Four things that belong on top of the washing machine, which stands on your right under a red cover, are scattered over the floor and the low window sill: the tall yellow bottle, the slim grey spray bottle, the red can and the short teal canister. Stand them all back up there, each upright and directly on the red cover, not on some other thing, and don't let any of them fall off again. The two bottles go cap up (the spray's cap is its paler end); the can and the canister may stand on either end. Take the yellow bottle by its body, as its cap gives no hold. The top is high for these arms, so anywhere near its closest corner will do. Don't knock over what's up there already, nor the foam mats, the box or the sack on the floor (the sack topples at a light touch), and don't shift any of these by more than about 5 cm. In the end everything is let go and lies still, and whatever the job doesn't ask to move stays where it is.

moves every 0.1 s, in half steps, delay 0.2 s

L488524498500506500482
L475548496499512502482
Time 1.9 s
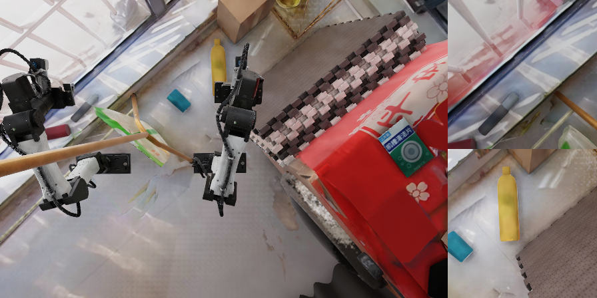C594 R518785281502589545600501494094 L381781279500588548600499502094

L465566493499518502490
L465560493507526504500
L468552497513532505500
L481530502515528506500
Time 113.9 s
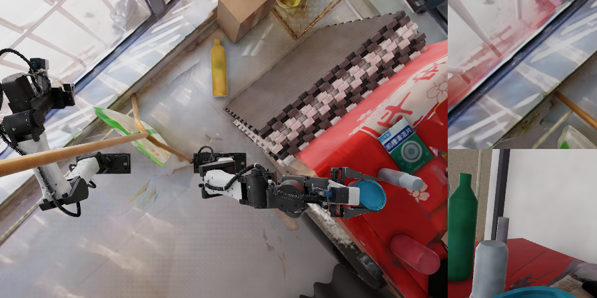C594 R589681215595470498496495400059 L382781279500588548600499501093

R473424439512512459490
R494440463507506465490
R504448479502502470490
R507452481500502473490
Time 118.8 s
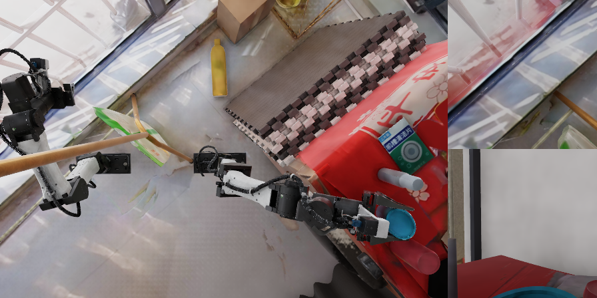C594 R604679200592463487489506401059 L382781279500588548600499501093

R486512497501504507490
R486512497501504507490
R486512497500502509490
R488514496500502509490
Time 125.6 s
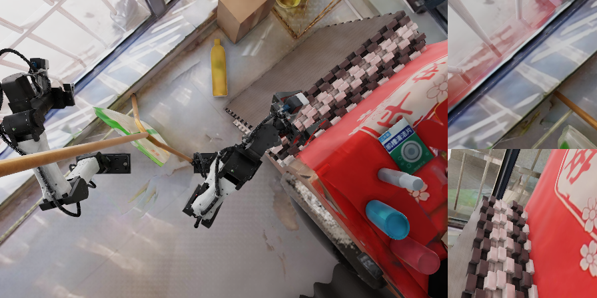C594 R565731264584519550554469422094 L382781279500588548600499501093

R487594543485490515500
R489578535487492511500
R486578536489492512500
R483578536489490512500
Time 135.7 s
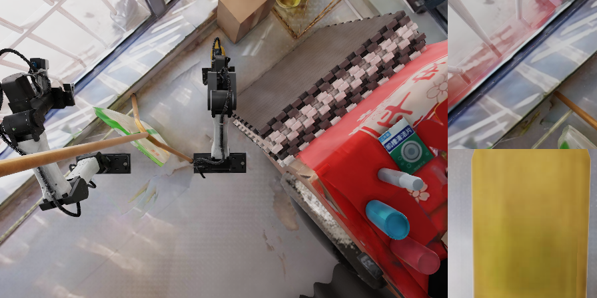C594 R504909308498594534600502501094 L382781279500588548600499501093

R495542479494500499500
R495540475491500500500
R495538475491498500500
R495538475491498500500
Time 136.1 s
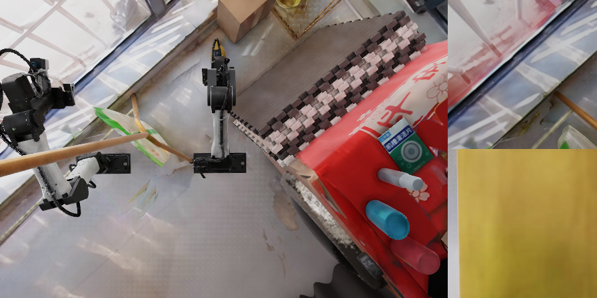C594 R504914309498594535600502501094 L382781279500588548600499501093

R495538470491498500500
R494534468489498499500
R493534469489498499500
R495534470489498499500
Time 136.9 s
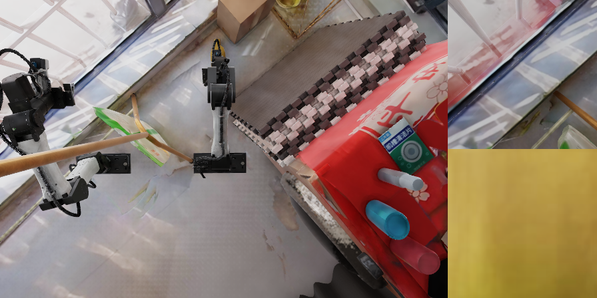C594 R504919310498593536600502501094 L382781279500588548600499501093

R495522466489498499500
R495522466489498499500
R495522466489498499500
R494522463488498498500
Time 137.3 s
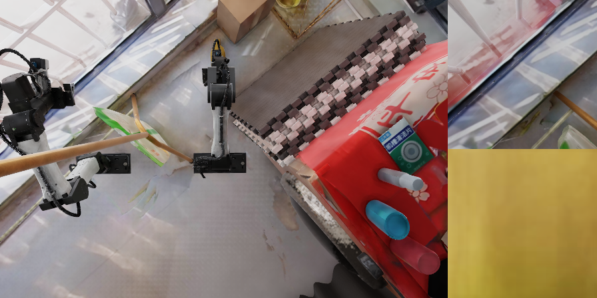C594 R504919310498593536600502501094 L382781279500588548600499501093

R494524463487500500500
R494524463487498500500
R494524463487498500500
R494524463487498500500
R495524461487498500500
R495524461487498500500
R496522464488498498500
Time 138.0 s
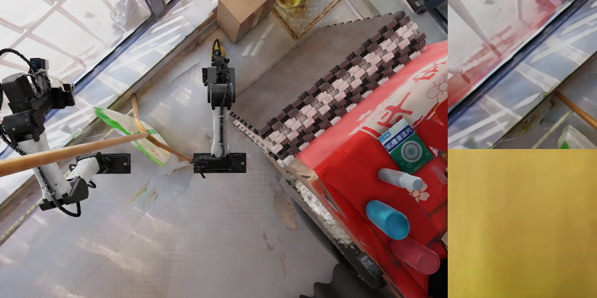C594 R504919310498593537600502501094 L382781279500588548600499501093

R494518468489498499500
R496516469489500499500
R496516469489500499500
R494518468489498499500
R496516469489498499500
R496516469489500499500
R494516468489498499500
R496516469489498499500
R496518469489498499500
R496516469489498499500
R496516469489500499460
R496516469489500499460
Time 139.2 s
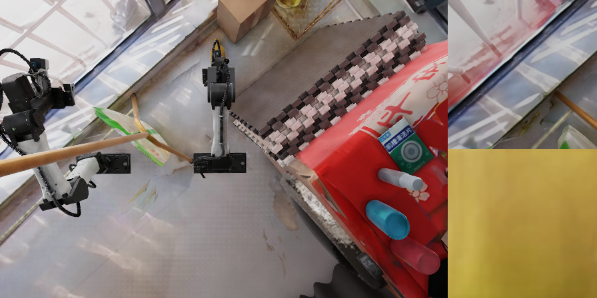C594 R504920309498593536600502501094 L382781279500588548600499501093

R496516469489498499460
R491516469488498501460
R491516469488498501460
R491516469488498501460
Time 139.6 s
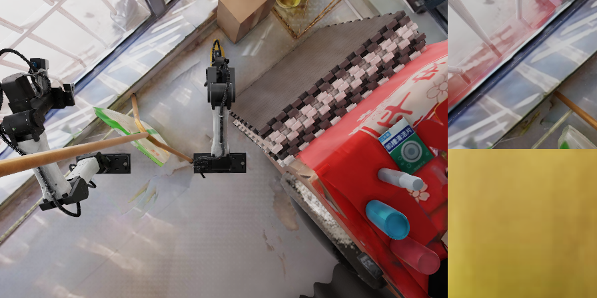C594 R505920309499593536600501500062 L382781279500588548600499501093

R493516469488498501490
R493516469488498501490
R493516469488498501490
R493516469488498501490
R493516469488498501490
R493516469488498501490
R492516471491498500490
R494514472491498500490
R493514474490498502490
R494514472490498502490
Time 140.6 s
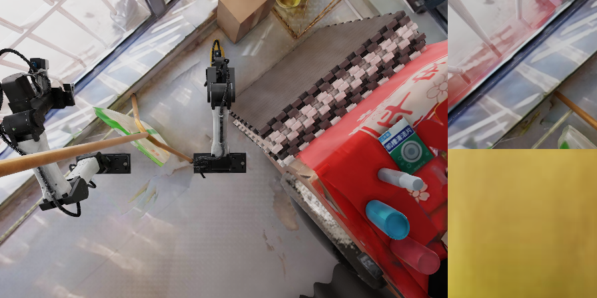C594 R505920309499593536600501500062 L382781279500588548600499501093

R493514474490498502490
R494476486495498502490
R494440499499498502490
R494414503
R494386520505498503490
R499366545515500501490
R503378573527502500490
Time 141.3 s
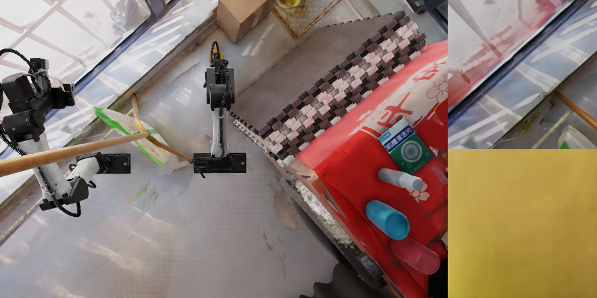C594 R503918303499596528600501501062 L382781279500588548600499501093

R505364595534502500490
R503386589534502500490
R511356580532500499490
R510374573530500498490
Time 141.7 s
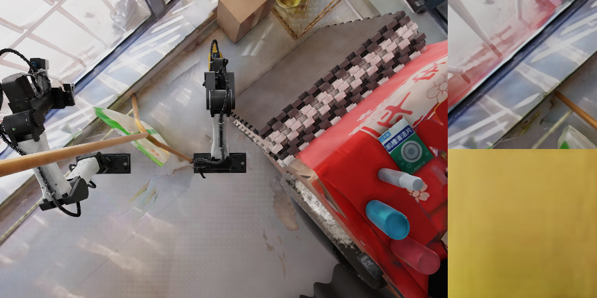C594 R503911302498597526600502502062 L382781279500588548600499501093

R514340573533498497490
R513364574533498497490
R520338571535496493490
R519366568532496494490
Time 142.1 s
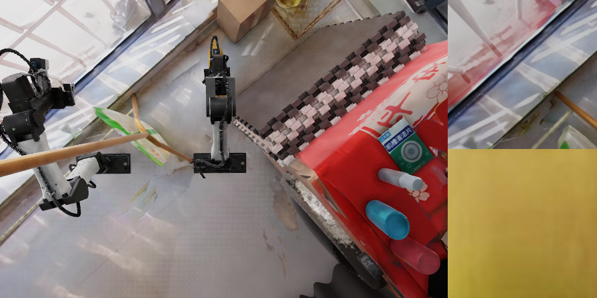C594 R503899305498596528600502502062 L382781279500588548600499501093

R525340565533494492490
R523364564533496492490
R526336563537494490490
R527358566536496492490
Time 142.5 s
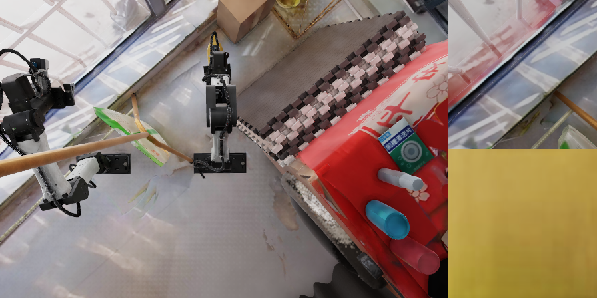C594 R503889307498595530600501505062 L382781279500588548600499501093

R531330566540496489490
R531354566539498491490
R530374565536500492490
R532354564540498489490
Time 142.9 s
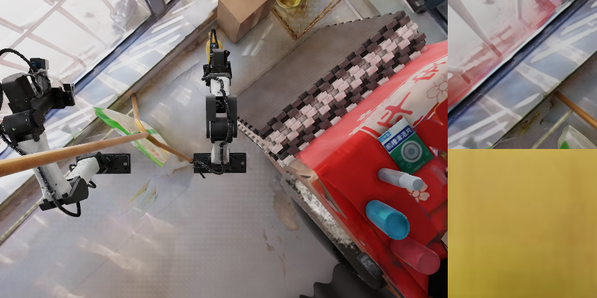C594 R503877307498595532600499509062 L382781279500588548600499501093

R530366563539500491490
R530368568540500492490
R530382576542502493490
R534356569542500488490
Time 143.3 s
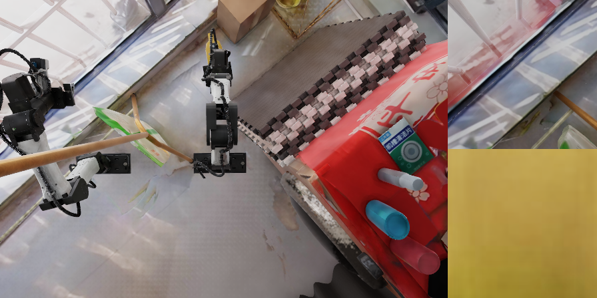C594 R503872305498595531599498512062 L382781279500588548600499501093

R532360568541500490490
R532362573543500491490
R529374583545502492490
R532350573546500490490
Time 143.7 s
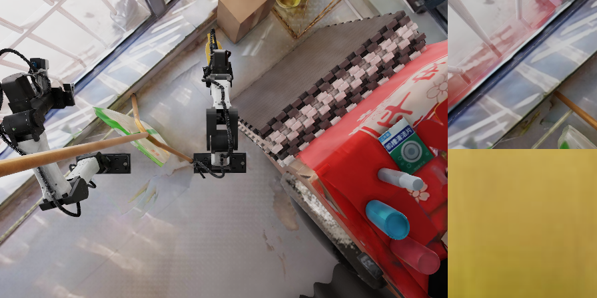C594 R504867304498595530599497514062 L382781279500588548600499501093

R530354568544500489490
R529360569546500490490
R530374576546502490490
R530350568546498490490
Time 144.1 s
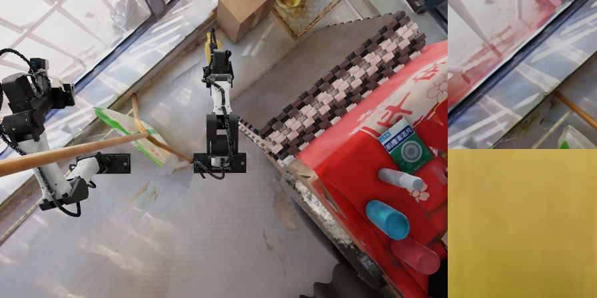C594 R504863303498595531599497516062 L382781279500588548600499501093

R531354566544500489490
R531356570546502490490
R530370576548504491490
R531352566547500488490
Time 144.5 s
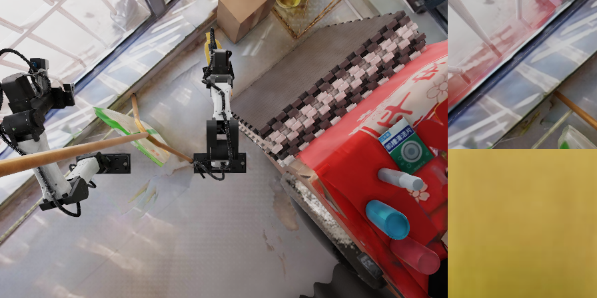C594 R504858303498595532598496518062 L382781279500588548600499501093

R531358561544500489490
R530360563546500490490
R531370570548502491490
R531348561548500489490
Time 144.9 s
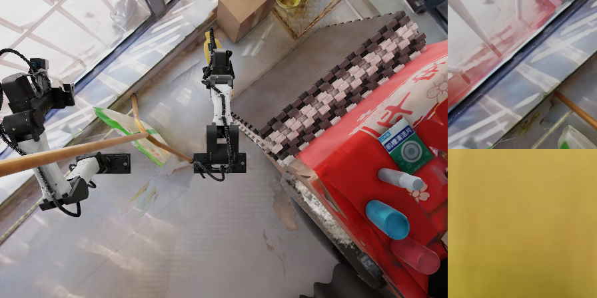C594 R504854302498595532598495520062 L382781279500588548600499501093

R532354559547500488490
R530356563548502489490
R531368570548504491490
R531370561546502490490
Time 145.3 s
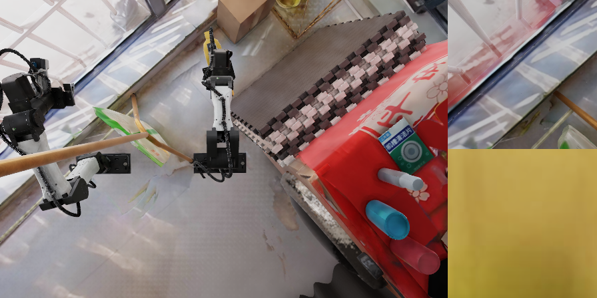C594 R504850302498594533597494522062 L382781279500588548600499501093

R531362552544500489490
R531364554544502489490
R532366559546502490490
R531374566548504491490
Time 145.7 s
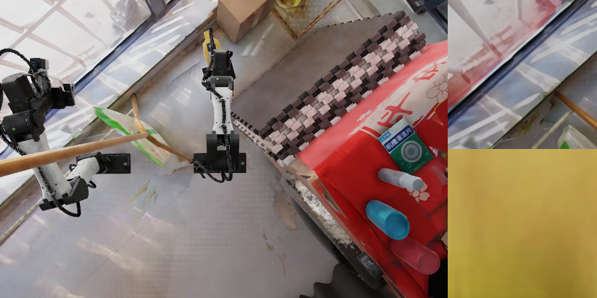C594 R504848301498594533597493524062 L382781279500588548600499501094

R530382563546504490490
R530384563545506492490
R530384563545506492490
R530384565548506491490
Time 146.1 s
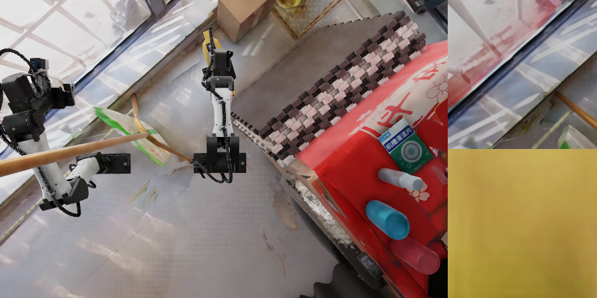C594 R504846301498594533597493525062 L382781279500588548600499501094

R531382566548506491490
R530382568548506491490
R530382568548506491490
R530382568548506491490
R529382567548506491490
R529382567548506491490
R526390563546504494490
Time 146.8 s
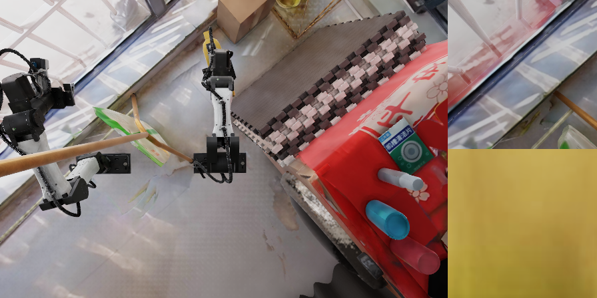C594 R504846301499594533597492525062 L382781279500588548600499501094

R523402555541504494490
R521410551539504495490
R519410550539502495490
R518410552539502495490
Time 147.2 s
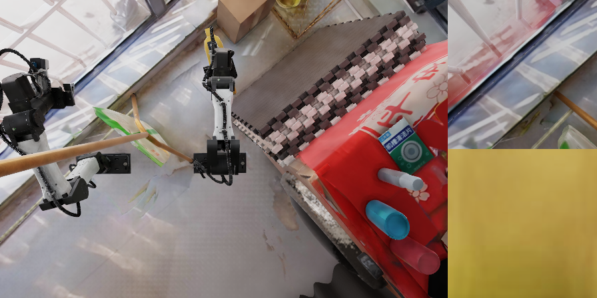C594 R506843303500593537597490524062 L382781279500588548600499501094

R518410552539502495490
R518410552539504495490
R518410552539504495490
R519412550539504495490
R518412552539504495490
R518410552539504495490
R518410552539504495490
R518410552539504495490
R518410552539504495490
R518410552539504495490
R517416549536504496490
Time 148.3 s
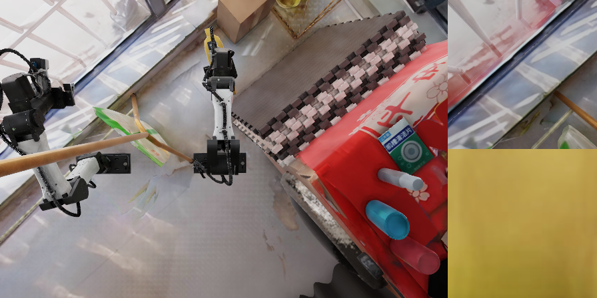C594 R506842303500593537597490524062 L382781279500588548600499501094

R513430545531502496490
R508456533523500499490
R504478522514500498490
R502486517510500498490
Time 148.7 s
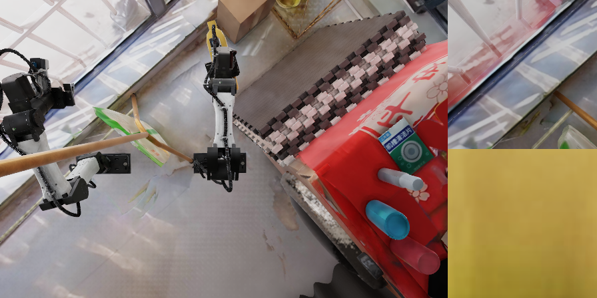C594 R508834307502588547597486521062 L382781279500588548600499501094

R501486516510500498490
R501486516510500498490
R515460510517504493490
R527436505523508487490
R547396493533514479490
R564370481540520471490
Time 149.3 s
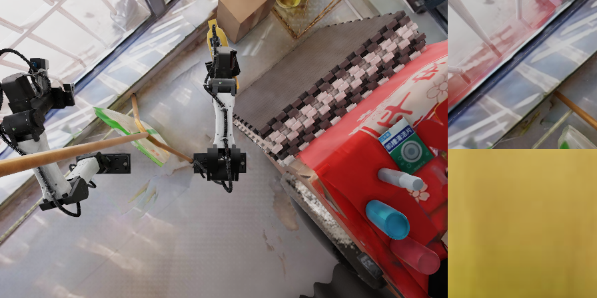C594 R508833307503588548597486521062 L382781279500588548600499501094

R576360472540524467490
R579364464537528463490
R579372464535528464490
R579368464535530462490
